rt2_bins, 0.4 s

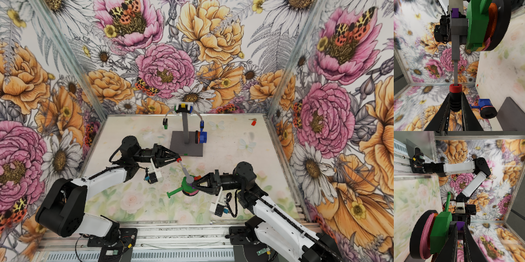R 125 -57 255, -8 100 -1, 0 1 100, 11. L 249 28 253, -6 -100 -1, 0 1 -100, 19. Camera -140 -58 887, 64 -1 -77, -1 -100 0

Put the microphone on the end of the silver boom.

0 128 128 128 128 128 128 255 124 124 128 128 128 124 255
